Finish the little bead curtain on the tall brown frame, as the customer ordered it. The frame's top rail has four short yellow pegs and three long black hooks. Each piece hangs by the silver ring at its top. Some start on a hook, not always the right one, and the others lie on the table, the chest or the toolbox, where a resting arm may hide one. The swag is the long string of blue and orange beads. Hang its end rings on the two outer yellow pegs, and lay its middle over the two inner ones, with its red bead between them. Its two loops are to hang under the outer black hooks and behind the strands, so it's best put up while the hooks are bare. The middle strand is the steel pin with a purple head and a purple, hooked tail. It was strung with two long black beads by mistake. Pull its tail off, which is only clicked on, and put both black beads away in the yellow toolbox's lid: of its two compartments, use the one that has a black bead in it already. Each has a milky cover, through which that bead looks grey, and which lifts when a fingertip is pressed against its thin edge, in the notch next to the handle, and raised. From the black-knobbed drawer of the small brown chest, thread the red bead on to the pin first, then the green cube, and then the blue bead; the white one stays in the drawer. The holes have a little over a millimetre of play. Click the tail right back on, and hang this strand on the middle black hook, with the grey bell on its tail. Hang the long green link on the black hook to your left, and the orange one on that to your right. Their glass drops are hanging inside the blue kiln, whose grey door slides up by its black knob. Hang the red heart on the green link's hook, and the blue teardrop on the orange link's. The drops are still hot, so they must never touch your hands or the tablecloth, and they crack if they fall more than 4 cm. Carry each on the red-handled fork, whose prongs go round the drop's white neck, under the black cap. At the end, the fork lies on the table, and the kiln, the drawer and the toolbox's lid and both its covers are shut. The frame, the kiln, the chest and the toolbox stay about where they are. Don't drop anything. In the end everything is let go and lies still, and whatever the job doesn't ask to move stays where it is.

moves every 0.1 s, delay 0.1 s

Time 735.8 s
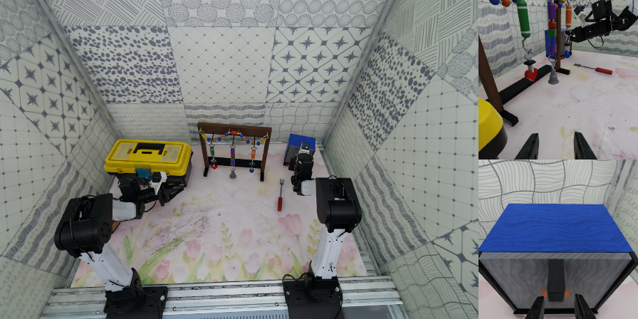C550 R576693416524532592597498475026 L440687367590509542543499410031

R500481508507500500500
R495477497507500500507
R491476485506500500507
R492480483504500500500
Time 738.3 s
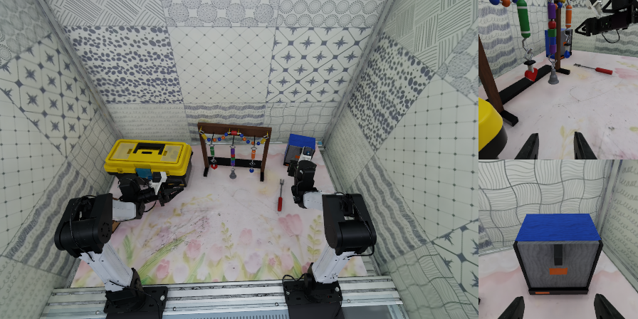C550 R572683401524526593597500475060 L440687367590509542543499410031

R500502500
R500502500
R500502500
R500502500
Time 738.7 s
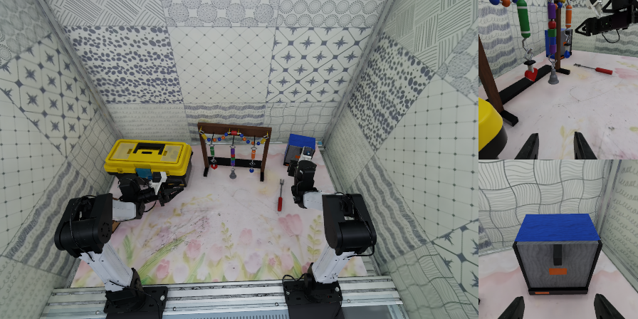C550 R572682401524526593597500475060 L440687367590509542543499410031

hold
hold
hold
hold
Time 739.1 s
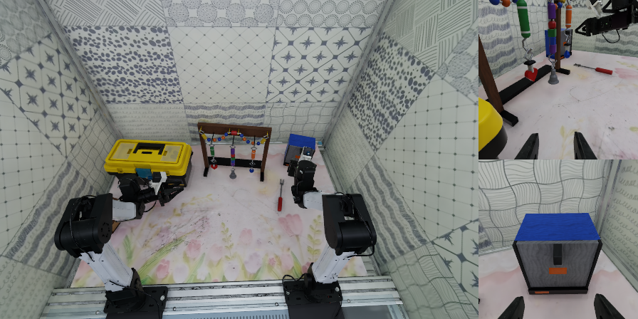C550 R572683401524526593597500475060 L440687367590509542543499410031

hold
hold
hold
hold
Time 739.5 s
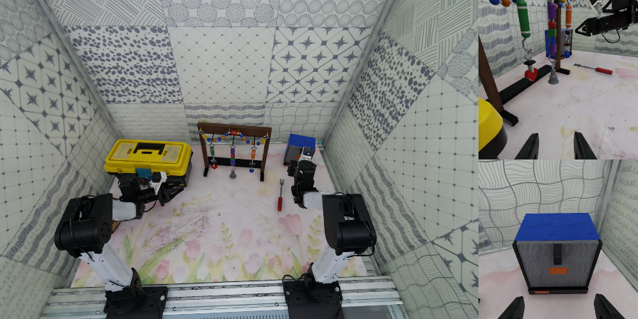C550 R572683401524526593597500475060 L440687367590509542543499410031

done
